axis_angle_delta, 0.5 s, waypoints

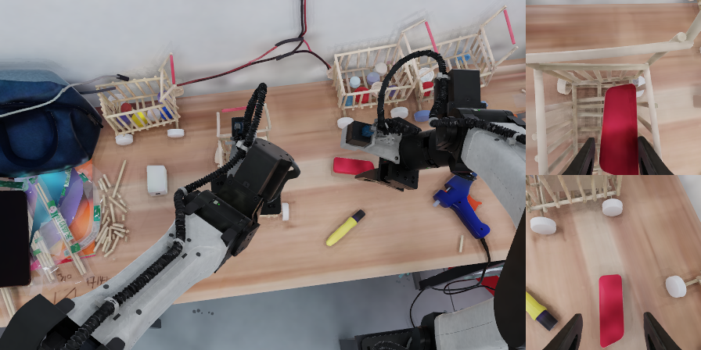R 316 -182 71, 24 57 -79, 96 -28 8, 55. L 304 10 77, 54 -16 -83, -12 -99 11, 39. Camera 53 24 816, 33 -4 -94, -13 -99 0

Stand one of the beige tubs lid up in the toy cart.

right position: 0.0 0.0 0.0; gripper: 5.6
left position: -1.3 0.7 3.7; rotation: 0.50 -0.29 -0.82 0.5; gripper: 3.9
